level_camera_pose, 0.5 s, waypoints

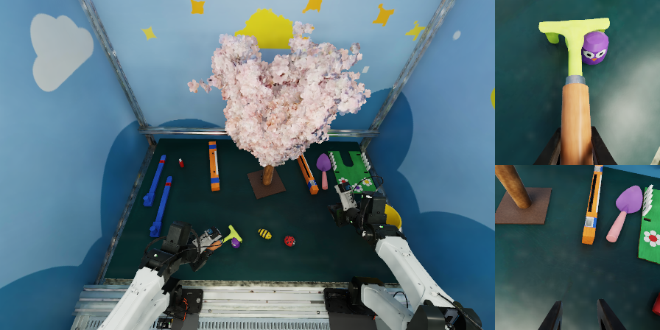R 336 746 417, -24 65 72, 95 0 32, 33. L -131 820 279, 50 78 37, 59 1 -81, 22. Camera 870, 1 77 64, 100 -1 0
R584687354476565572595500532033 L467705320550578537559501419022

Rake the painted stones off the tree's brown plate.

R584687354475565572595500533033 L468704321551576539558502419000
